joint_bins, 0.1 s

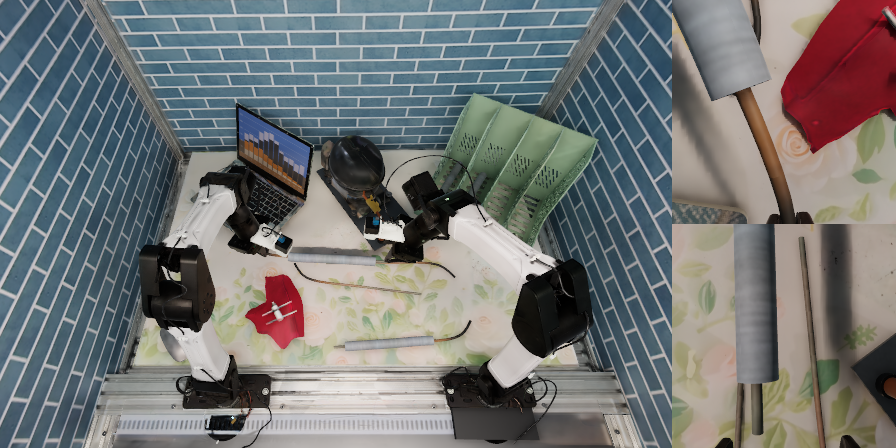R joints 26 99 79 -56 -24 -56, 304 -85 144, 3 47 -88, 100 -9 -1, 47. L joints -5 107 87 -76 14 111, 319 235 117, -13 -22 -97, -90 43 3, 5. Camera -90 36 935, 51 1 -86, 0 -100 -2

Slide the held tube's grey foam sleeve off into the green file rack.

128 128 127 128 128 129 130 128 128 128 128 128 128 0
